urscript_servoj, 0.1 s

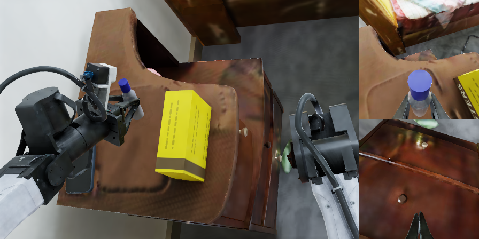R joints 14 189 93 26 -34 97, 363 -40 124, 16 61 -77, -95 -12 -29, 0. L joints 4 81 37 -1 16 17, 367 206 582, 71 -22 -67, -32 -95 -3, 26. Camera 148 -200 1196, 26 41 -87, 12 -91 -39
servoj([0.2374, 3.2914, 1.6200, 0.4562, -0.5854, 1.6934]) # right
rq_move(255) # right
servoj([0.0693, 1.4097, 0.6438, -0.0167, 0.2767, 0.3016]) # left
rq_move(183) # left

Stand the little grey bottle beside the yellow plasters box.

servoj([0.0919, 1.3823, 0.4564, 0.3578, 0.3824, 0.2268]) # left
rq_move(197) # left
